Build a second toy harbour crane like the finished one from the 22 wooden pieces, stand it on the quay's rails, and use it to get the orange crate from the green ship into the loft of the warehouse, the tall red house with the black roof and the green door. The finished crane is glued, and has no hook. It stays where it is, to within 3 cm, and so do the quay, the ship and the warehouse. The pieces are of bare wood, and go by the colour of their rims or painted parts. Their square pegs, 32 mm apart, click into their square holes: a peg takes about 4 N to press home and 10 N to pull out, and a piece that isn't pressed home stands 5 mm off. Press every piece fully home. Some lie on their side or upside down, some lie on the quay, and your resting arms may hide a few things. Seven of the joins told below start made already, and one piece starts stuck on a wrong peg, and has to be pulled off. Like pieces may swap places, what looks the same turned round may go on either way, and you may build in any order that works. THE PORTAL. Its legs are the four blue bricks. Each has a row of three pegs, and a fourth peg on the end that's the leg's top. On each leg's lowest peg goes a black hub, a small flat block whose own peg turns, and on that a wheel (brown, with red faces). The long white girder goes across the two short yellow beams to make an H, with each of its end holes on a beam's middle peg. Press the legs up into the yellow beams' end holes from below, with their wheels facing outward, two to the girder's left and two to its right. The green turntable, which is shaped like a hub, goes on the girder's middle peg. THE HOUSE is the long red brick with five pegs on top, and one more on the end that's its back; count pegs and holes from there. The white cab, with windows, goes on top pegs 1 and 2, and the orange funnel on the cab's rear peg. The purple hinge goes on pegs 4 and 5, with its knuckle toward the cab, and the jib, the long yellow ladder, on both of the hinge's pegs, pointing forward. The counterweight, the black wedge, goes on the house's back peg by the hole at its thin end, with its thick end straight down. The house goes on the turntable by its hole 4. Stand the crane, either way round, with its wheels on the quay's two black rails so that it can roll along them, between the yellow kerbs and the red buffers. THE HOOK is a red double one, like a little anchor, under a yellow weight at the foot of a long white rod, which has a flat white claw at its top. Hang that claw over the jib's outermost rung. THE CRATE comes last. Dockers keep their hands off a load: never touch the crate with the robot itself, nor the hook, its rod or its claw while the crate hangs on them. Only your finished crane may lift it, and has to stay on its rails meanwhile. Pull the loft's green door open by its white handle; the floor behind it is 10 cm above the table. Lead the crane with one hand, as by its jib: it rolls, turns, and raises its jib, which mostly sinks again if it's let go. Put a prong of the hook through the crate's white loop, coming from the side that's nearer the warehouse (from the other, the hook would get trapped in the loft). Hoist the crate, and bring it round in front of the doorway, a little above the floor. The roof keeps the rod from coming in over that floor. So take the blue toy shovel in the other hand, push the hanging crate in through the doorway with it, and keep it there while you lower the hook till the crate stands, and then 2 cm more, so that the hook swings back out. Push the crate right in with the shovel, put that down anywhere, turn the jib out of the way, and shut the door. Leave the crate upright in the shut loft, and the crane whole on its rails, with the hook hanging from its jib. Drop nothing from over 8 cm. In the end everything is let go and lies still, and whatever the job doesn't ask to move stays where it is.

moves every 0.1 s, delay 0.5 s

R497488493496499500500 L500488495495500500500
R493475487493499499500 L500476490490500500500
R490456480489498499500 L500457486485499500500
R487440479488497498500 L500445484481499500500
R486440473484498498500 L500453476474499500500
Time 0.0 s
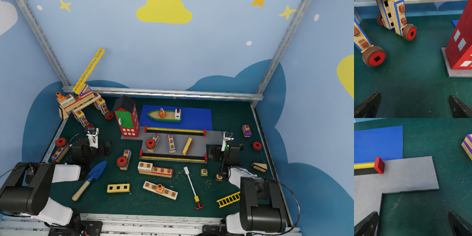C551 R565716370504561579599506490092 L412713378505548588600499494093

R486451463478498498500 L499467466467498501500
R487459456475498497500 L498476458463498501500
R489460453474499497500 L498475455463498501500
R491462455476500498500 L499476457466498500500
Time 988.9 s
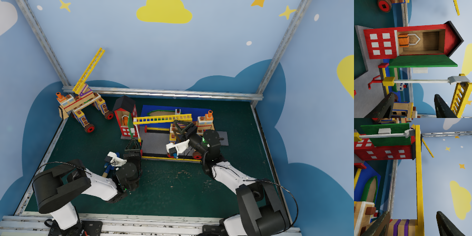C551 R504668371426504567498400504061 L458691362490502599503400502055

R495490501502497501500
R495490501502497501500
R495490501502497501500
R495490501502497501500
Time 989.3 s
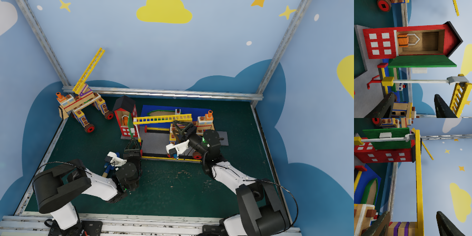C551 R504668371424503565498400504061 L458690362490501599502400502055

R495490501502497501500
R495492501502497501500
R497497501
hold
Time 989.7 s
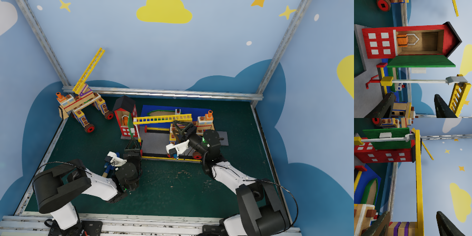C551 R504668371424503565498400504061 L458690362490501599501400501055

hold
R500497500
R500497500
R500497500
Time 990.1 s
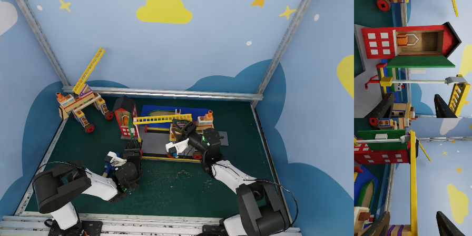C551 R503666371423502564499400502061 L458690362489501599501400501055

R500497500
R500497500
R500497500
R500497500
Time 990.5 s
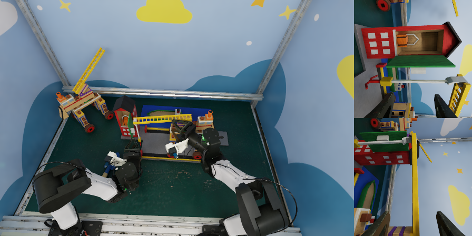C551 R502667371423502563499400502061 L458690362490501599501400501055

R500497500
R495497504
R490498508
R486499511501501501500
R485501512
R489501507
R491498507502502501500
R491497507503502501500
R490498508503502501500
R493499506
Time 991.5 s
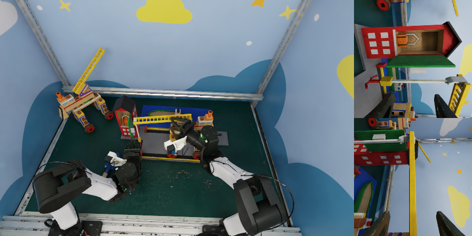C551 R500666373422502563499400502061 L458690362490501599501400501055

R494499505
R493497505
R491497506
R491498506
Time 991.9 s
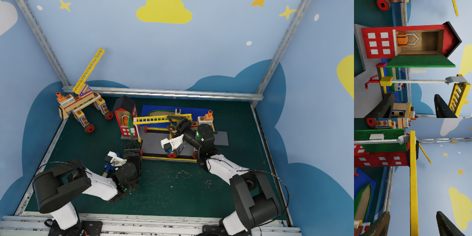C551 R497666376422501563500400501061 L458690362490501599501400501055

R494500505
R496501503
R498501501
R498500500
